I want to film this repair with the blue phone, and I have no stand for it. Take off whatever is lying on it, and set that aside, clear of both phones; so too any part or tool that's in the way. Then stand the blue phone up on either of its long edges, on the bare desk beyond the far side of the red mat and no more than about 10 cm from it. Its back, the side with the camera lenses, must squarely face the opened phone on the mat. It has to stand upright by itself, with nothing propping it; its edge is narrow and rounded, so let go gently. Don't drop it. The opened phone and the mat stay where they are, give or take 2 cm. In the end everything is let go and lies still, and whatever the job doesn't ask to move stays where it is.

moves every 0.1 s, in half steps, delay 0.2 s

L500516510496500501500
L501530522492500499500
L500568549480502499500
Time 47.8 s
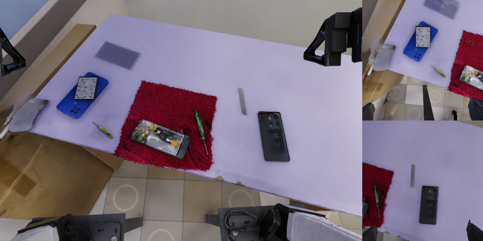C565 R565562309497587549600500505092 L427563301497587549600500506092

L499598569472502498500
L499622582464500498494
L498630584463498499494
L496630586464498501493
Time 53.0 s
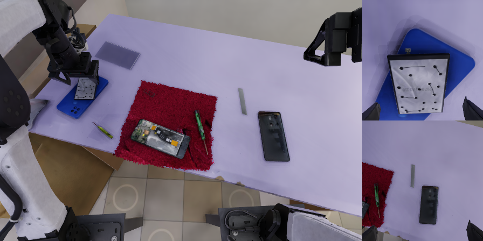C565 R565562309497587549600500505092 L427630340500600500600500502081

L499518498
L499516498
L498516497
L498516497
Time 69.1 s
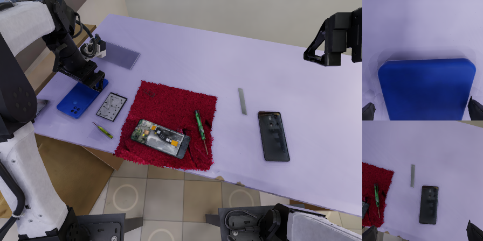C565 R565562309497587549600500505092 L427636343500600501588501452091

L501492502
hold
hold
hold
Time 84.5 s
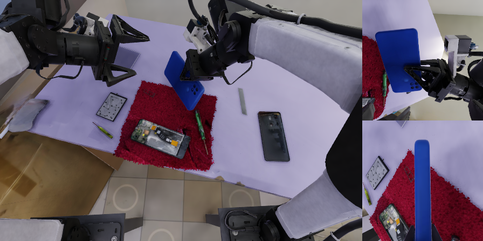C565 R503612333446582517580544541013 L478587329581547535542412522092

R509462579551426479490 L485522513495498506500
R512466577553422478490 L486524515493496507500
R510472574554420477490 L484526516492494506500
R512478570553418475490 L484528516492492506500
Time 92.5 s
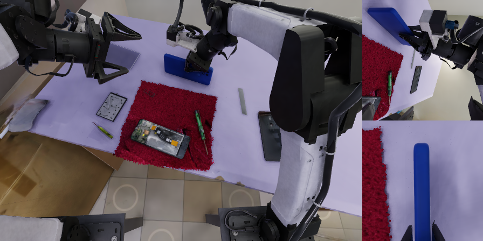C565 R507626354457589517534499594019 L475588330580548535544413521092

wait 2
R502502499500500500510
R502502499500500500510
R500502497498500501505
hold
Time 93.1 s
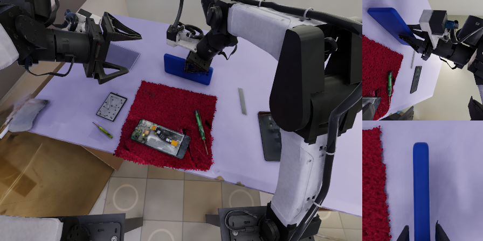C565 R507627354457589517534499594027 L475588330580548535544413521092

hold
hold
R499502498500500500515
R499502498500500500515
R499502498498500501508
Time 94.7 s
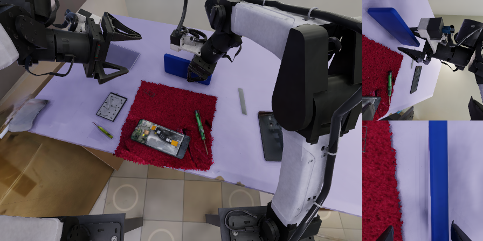C565 R512626349460591508535507593059 L475588330580548535544413521092

R527366510523496508500
R517392510520496508500
R506424508516496506500
R499442508515496507500
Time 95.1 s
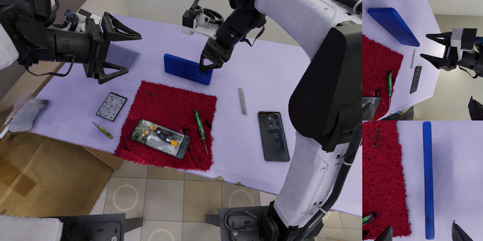C565 R519610348460591511535504593060 L475588330580548535544413521092

R496448508515496507500
R496448508515496507500
R497448510513498505500
R497448510513498505500
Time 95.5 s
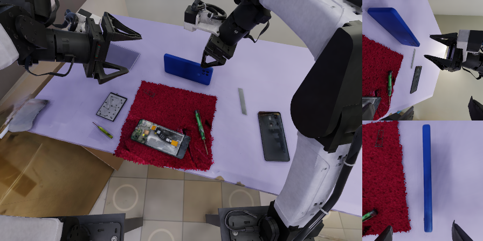C565 R519609348459591511535504594060 L475588330580548535544413521092

R497448510513498505500
R497452510513498505500
R497452510513498505500
R497452510513498505500
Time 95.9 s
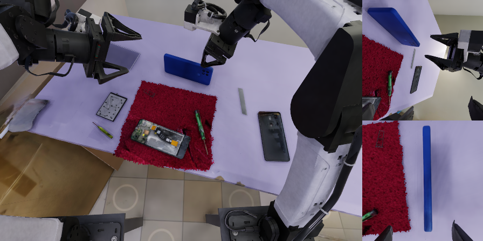C565 R519608348459591511534504594060 L475588330580548535544413521092

R497452510513498505500
R497452510513498505500
R497452510513498505500
R497458507511498505500
R500468503508500504500
R498482501
R500494500
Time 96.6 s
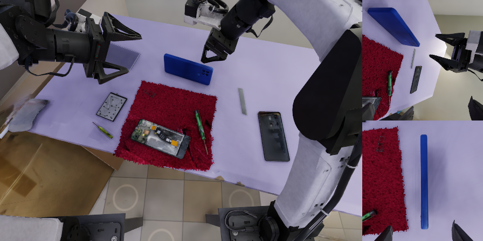C565 R519603349458589515534500594060 L475588330580548535544413521092

hold
hold
hold
hold
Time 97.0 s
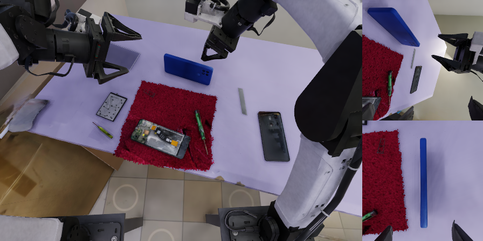C565 R519603349457589516534500594060 L475588330580548535544413521092

hold
hold
hold
hold
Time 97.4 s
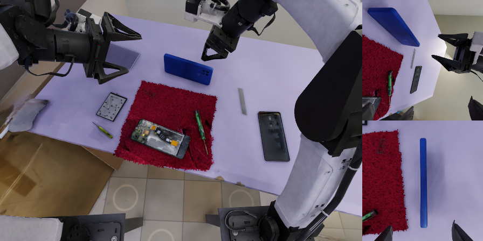C565 R519603349457589516534500594060 L475588330580548535544413521092

hold
hold
hold
hold
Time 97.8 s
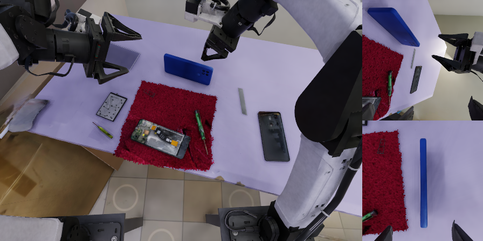C565 R519603349457589516534500594060 L475588330580548535544413521092

done
